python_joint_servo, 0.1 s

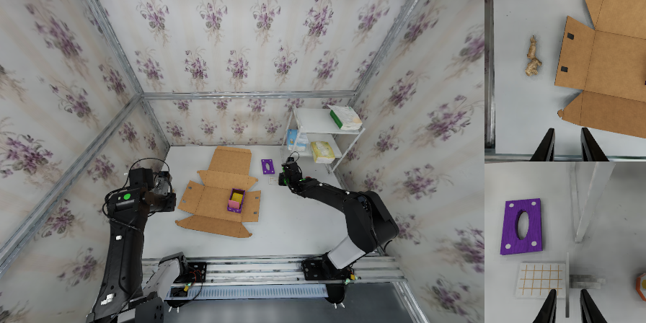R joints 22 99 56 -6 20 20, 422 -196 81, 71 -9 -70, -11 -99 1, 25. L joints 15 60 65 -71 6 13, 219 346 202, 42 1 -91, 1 -100 -1, 26. Camera -56 59 788, 64 -1 -77, -2 -100 1
right.servo_j([0.379, 1.721, 0.981, -0.109, 0.348, 0.352])
right.gripper.move(0.025)
left.servo_j([0.264, 1.051, 1.140, -1.243, 0.101, 0.232])
left.gripper.move(0.026)

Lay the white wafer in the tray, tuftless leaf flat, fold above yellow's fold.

right.servo_j([0.383, 1.723, 0.981, -0.119, 0.354, 0.352])
right.gripper.move(0.020)
